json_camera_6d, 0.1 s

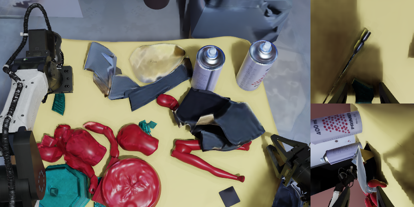R 290 99 921, -55 -63 55, 0 66 75, 40. L -263 -55 1029, -5 6 100, 100 -5 5, 47. Camera 953, 0 -37 -93
{"right": {"position": [0.290, 0.099, 0.921], "rotation": [0.834, -0.415, 0.364, 0.001, 0.661, 0.750], "gripper": 0.040}, "left": {"position": [-0.263, -0.055, 1.029], "rotation": [-0.053, -0.997, 0.055, 0.998, -0.050, 0.049], "gripper": 0.047}}

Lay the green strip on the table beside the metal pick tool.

{"right": {"position": [0.290, 0.099, 0.921], "rotation": [0.834, -0.415, 0.363, 0.002, 0.661, 0.751], "gripper": 0.040}, "left": {"position": [-0.253, -0.063, 1.026], "rotation": [-0.045, -0.999, 0.031, 0.999, -0.044, 0.017], "gripper": 0.048}}
